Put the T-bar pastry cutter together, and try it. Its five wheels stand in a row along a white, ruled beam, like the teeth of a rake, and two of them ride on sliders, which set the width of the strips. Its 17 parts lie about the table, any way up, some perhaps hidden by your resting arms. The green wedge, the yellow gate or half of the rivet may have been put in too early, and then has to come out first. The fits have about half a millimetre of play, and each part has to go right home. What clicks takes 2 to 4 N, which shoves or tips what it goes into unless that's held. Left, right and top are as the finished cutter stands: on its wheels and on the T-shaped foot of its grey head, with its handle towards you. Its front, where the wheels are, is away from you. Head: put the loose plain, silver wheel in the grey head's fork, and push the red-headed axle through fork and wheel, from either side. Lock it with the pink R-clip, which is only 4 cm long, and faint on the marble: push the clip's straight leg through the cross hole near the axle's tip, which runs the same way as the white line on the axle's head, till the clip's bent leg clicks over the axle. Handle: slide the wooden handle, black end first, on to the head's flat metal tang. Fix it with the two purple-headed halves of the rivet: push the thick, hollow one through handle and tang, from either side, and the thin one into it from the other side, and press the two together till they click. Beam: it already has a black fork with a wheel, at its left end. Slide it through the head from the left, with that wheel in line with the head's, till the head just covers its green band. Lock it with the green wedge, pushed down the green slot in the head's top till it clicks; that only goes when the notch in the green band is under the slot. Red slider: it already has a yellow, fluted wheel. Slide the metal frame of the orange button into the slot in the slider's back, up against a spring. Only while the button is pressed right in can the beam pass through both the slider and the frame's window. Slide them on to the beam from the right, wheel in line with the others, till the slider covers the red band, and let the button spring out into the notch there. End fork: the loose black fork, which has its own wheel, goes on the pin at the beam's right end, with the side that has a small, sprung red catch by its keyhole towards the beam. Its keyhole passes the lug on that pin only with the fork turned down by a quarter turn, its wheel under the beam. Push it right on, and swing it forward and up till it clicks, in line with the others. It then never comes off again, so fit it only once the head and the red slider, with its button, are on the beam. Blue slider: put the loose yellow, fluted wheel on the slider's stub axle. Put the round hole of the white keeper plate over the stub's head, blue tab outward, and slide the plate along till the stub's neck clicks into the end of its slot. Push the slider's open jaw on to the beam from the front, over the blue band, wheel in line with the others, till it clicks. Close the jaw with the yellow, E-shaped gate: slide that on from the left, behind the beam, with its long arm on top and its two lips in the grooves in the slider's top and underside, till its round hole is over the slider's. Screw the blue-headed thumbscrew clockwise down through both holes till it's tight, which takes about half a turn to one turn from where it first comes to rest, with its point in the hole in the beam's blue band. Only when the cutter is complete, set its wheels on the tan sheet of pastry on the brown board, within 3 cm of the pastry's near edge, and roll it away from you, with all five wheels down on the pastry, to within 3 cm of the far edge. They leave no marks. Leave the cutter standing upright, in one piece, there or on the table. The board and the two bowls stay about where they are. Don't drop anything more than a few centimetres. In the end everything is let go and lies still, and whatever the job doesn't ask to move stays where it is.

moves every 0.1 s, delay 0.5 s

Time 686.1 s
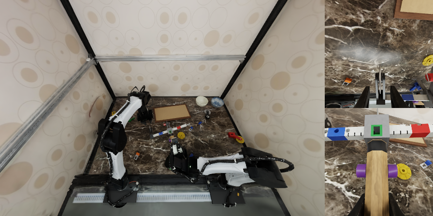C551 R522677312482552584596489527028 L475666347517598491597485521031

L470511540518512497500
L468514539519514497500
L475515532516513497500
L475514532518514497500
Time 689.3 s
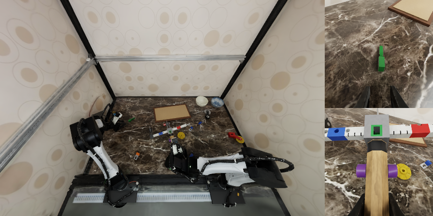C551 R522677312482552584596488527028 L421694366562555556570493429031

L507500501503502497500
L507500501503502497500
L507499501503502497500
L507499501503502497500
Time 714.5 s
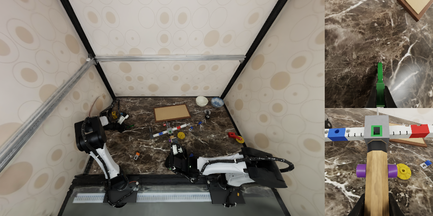C551 R522678312482552584596488527028 L433696356562571534572466440010

L498464518511501500491
L498463518511501500491
L499464517511501500491
L498465516511501500491
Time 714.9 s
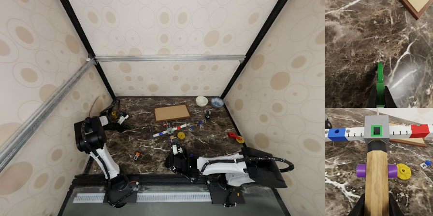C551 R522678312482552584596488527028 L433696355561572533573465441010

L498467517512501500491
L498468517512501500491
L498468517512501500491
L499468517512501500491
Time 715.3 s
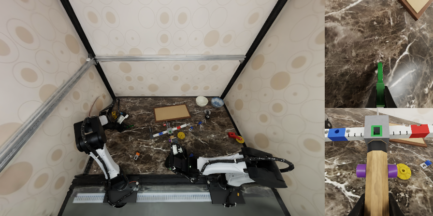C551 R522678312482552584596488527028 L433695356561572532573465441010

L499468517512501500491
L498468518512501500491
L498468518512501500491
L498469518512501500491
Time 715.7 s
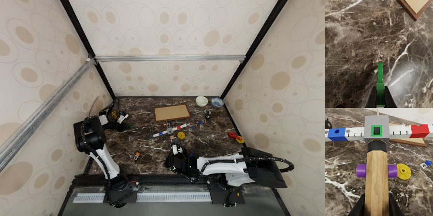C551 R522678312482552584596488527028 L433694355561572532573464442010

L498469518512501500491
L498469517512501500491
L498469517512501500491
L498469517512501500491
L500500500500500500491
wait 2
L501498501
L502497502
L501498502
L501499501501500499491
L500500500500500500491
hold
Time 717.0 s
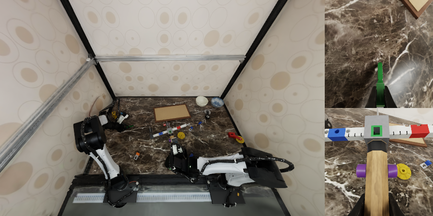C551 R522678312482552584596488527028 L432695355560574531573465442010

hold
L501498502
L501498502
L501498502
L501498502
L501498502
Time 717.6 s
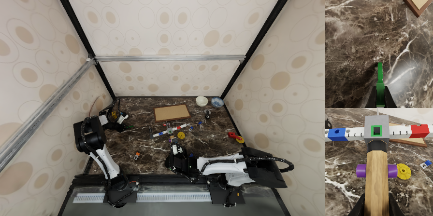C551 R522678312482552584596488527028 L432695354559575530574465442010

L501498502
L501498502
L501498502
L501498502
L501498502
L501498502
L501498502
L501498502
L501499502
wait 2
L499495501
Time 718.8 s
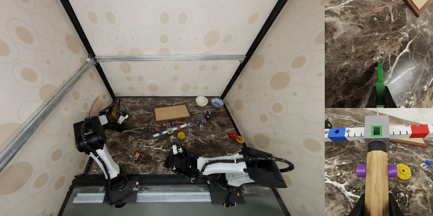C551 R522678312482552584596488527028 L432695354560574530574464442010

L499491501
L499488501
L499485502
L499486502
L499488502
L499489501
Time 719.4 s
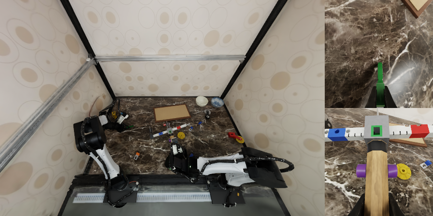C551 R522678312482552584596488527028 L433695354560574530573464442010

L499490502
L499490502
L499490503503500501491
L499490503503500501491
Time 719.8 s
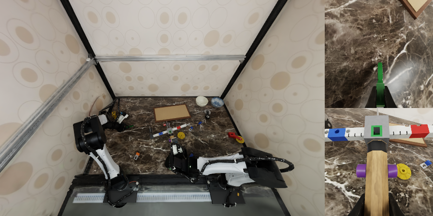C551 R522678312482552584596488527028 L433694354561574529573463443010

L499490503503500501491
L499490503503500501491
L498490503503500501491
L498490503
L499491502
L499494501
L499495501
L500495501
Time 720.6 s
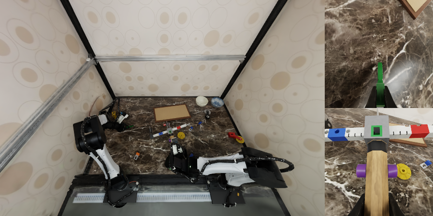C551 R522678312482552584596488527028 L433693354561574529573462443010

L500495501
L500495501
L499495501
L499495501
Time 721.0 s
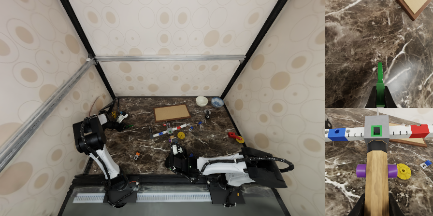C551 R522678312482552584596488527028 L433692355561573530573463442010

L499495501
L499495501
L499495501
L500495501
L500496501
L500496501
L499496501
L499496501
L499496501
L499496501
L499496501
L500497501
L500498501
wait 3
R496489502501500500490
R493478505502500500490
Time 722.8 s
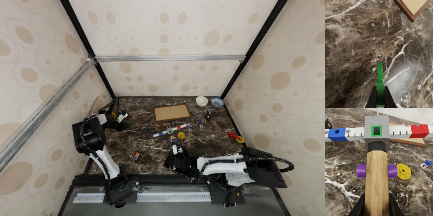C551 R522678312482552584596488527028 L433691355560573531573464442010

R486466511504500501490
R481459517506500502490
R480457520507500502490
R481461525509501502490
R480465529510502501490
R478470531511503501490
R475475536512503501490
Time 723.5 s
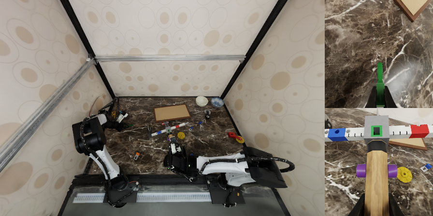C551 R517671314480550584595489528028 L433691355560573531573464442010

R473477538514503502490
R476479536513503503490
R478483538514504505490
R479486540515505506490
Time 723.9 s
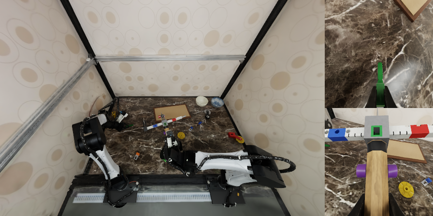C551 R511661321480543588596489527028 L433691355560573531573464442010

R482494542516506506490
R485499541516506506490
R489504537515506507490
R491506535515505508490
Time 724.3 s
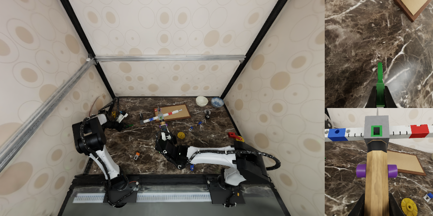C551 R505659331484535592596484523028 L433691355560573531573464442010

R493509532514505509490 L500500500
R495514529514504509490
R495506521511502509490
R495506515510501509490
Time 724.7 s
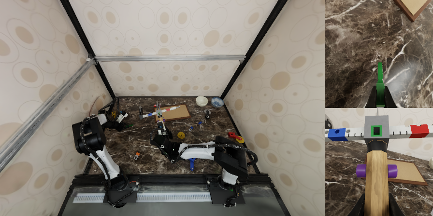C551 R502665343491523597597479514028 L433691355560573531573464442010

R495506512509500510490
R494501510507499510490 L499500500
R495499508505498508490
R495492506504498507490
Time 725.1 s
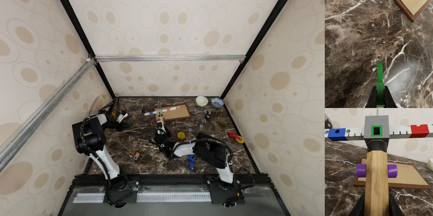C551 R503676351497514599597477506028 L433691355560573531573464442010

R493490505504497507490
R493492504503497506490
R493494504502497505490
R493495504502497504490
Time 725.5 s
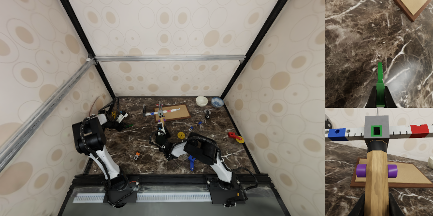C551 R503679353499510599598480503028 L432691355560573531573464442010

R493495504502496504490 L500500499
R493496504502496504490
R492496504502496504490
R492496504502496504490 L493492496498500500491
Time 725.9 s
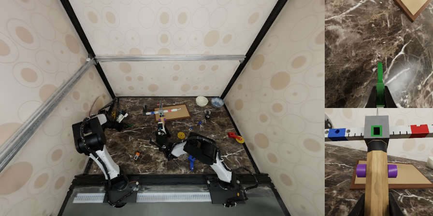C551 R503678353500508600598482501028 L432691355560573531573465442010

R493496504502496504490 L486484493497499501491
R493496504502496504490 L484472488493498503491
R493496504502496504490 L485465482489497505491
R493497504502496504490 L489462478486497506491
R493497504502496504490 L497462475484496507491
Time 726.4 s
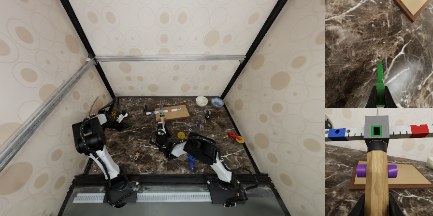C551 R503678353500508600598482501028 L432690355561573531573464441010

R493498503501496504490 L503465472482494508491
R492498503501496503490 L508466470480492509491
R492499503501496503490 L506477476483493507491
R492499503501496503490 L512478479485492507491
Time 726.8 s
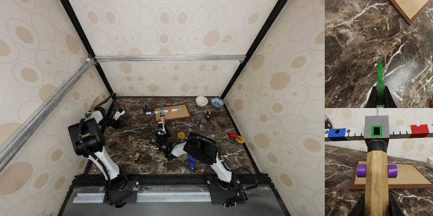C551 R503677353500508600598483501028 L428679355557576530575466443010

R493500503501496502490 L515479479485491508491
R493500502501496502490 L519473479485489511491
R493500502501496502490 L513477485489491509491
R493500502500496502490 L514479486490489510491
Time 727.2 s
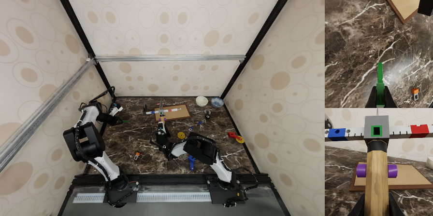C551 R503677353500507600599484501028 L428665350550583524580467450010

R493500502500496502490 L517482486490487510491
R493500502500496502490 L522480486490486511491
R493500502500496502490 L528476489493485511491
R493500502500496502490 L527477490495483511491
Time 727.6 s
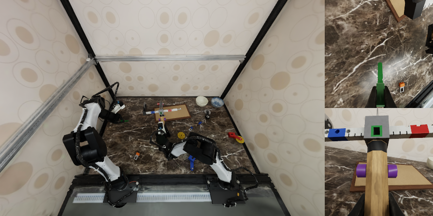C551 R503677353500507600599484501028 L435656346542588520585469457010

R494500502500496502490 L523483492496483511491
R495500502500497502490 L524486495497482510491
R497501502 L526488498499482510491
R498500501 L524489500500483509491
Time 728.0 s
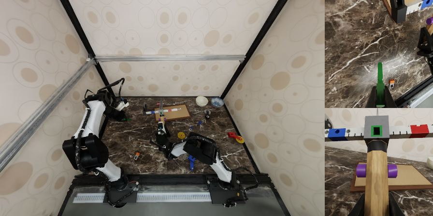C551 R503677353500507600599484501028 L444648343534592517590474464010

L526490502502482508491
L527491505503481508491
L528492506504482507491
L530494510505482506491
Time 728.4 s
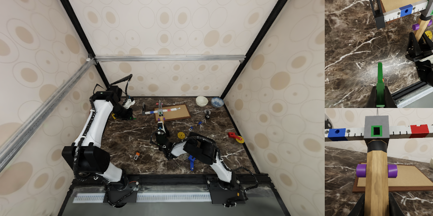C551 R502677354497507600599485504028 L456642341525595518594480474010

L531499514506482506491
L534503518506482506491
L523506518505485505491
L523508522506485504491
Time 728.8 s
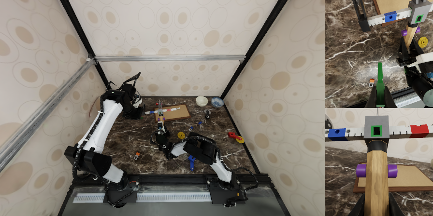C551 R502677354497507600599485504028 L469638339520596522597484482010

L525510524507486504491
L531511527507487504491
L527510524507489503491
L519512525506490503491
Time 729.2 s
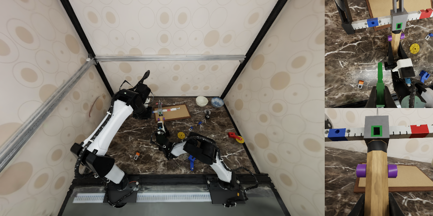C551 R501677354497507600599485504028 L482636339515595526599487489010

L512513525506491503491
L511514526506492503491
L511515524505494503491
L510513522505494503491
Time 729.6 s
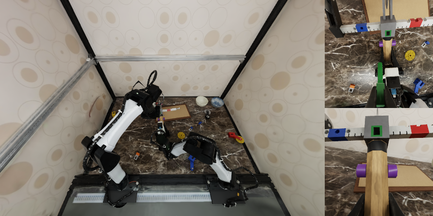C551 R501677354497507600599485504028 L492639342512595529599489496010

L508510520505495503491
L506508517506495503491
L503509517505496503491
L501510518505496503491
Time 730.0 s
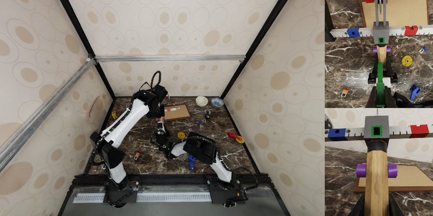C551 R501677354497507600599485504028 L495642346510595531599489500010

L500513519504496504491
L499515519503496504491
L498514517503496504491
L498512514503496504491
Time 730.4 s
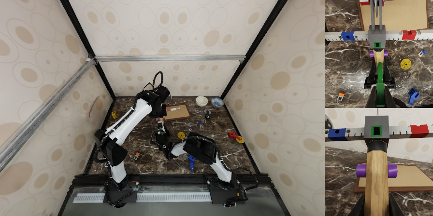C551 R501677354497507600599486504028 L498643348511594532599488501010

L498510512503497504491
L497510511503497504491
L497510511502497504491
L497510511502496504491
